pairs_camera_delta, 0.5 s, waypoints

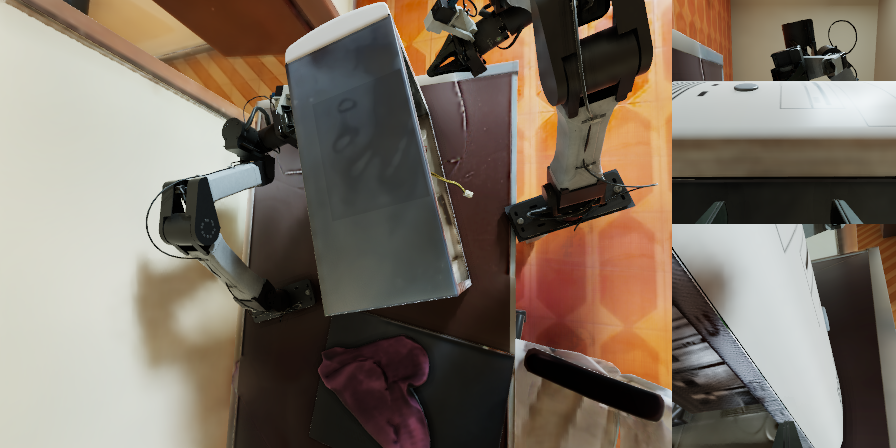R 197 -311 711, -73 36 59, -5 -88 47, 0. L -43 -247 806, 89 -29 -36, -41 -12 -91, 55. Camera 842, -40 -12 -91

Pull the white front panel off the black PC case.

R: position x=+0 y=+1 z=+0 rotation rx=-0.5 ry=+0.2 rz=+0.1 | L: position x=+0 y=-3 z=+2 rotation rx=-0.5 ry=+0.0 rz=-0.2 grip=+1
